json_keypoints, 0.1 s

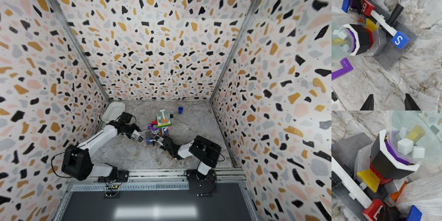R 261 -28 50, 74 44 -51, 67 -59 46, 0. L 273 146 128, 24 -44 -86, -66 58 -48, 39. Camera -138 -48 898, 64 -2 -77, -1 -100 1
{"right": {"points": [171.9, -81.0, 111.1, 254.0, -22.3, 45.3, 267.3, -34.1, 54.5]}, "left": {"points": [244.1, 199.3, 232.1, 253.3, 163.0, 114.4, 291.8, 128.8, 142.5]}}

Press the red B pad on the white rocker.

{"right": {"points": [167.6, -86.0, 104.7, 247.0, -32.0, 32.0, 260.6, -43.3, 41.2]}, "left": {"points": [244.2, 199.3, 232.1, 252.9, 163.5, 114.0, 292.4, 128.4, 142.9]}}
